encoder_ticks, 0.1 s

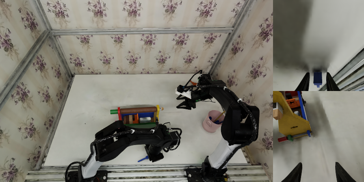R joints -4 103 80 -59 -45 -77, 360 -204 152, 15 70 -70, 98 -21 0, 58. L joints -73 119 85 -66 0 -2, 99 -22 20, -5 18 -98, -94 -33 -1, 30. Camera -149 59 875, 64 -2 -77, -2 -100 0
2004,3216,2959,1375,1536,1172,58,1219,3402,3014,1298,2045,2020,30

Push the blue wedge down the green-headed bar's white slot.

2004,3216,2959,1375,1536,1172,59,1219,3401,3001,1315,2045,2020,29
